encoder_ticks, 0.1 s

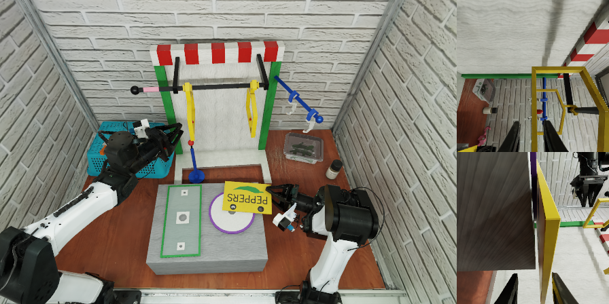R joints -12 110 25 87 -81 -87, 317 -200 141, 34 94 0, 3 -1 100, 34. L joints -19 82 57 24 21 -90, 415 94 346, 76 -65 0, 1 0 100, 23. Camera -115 -57 903, 62 0 -78, 0 -100 1
1913,3301,2327,3043,1121,1060,34,1827,2976,2698,2325,2284,1023,23

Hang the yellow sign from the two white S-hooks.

1925,3287,2328,3042,1132,1050,36,1827,2976,2698,2325,2284,1023,23
